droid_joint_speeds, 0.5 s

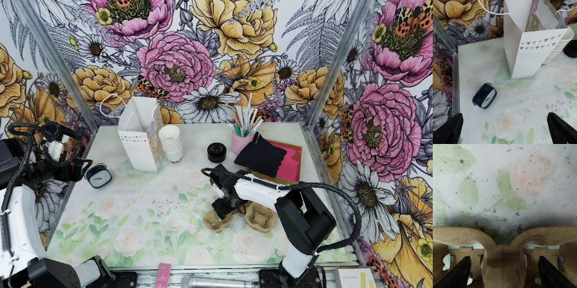R joints 38 97 59 -45 1 4, 248 -111 44, 11 7 -99, 56 -83 0, 77. L joints 33 68 74 -54 35 33, 304 386 304, 77 -19 -60, -25 -97 -1, 94. Camera -135 -59 896, 64 -1 -77, -2 -100 0

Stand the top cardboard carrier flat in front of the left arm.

[0.00, 0.00, -0.01, 0.00, 0.00, 0.00, 0.17, 0.00, 0.00, 0.00, 0.00, 0.00, 0.00, 0.00]
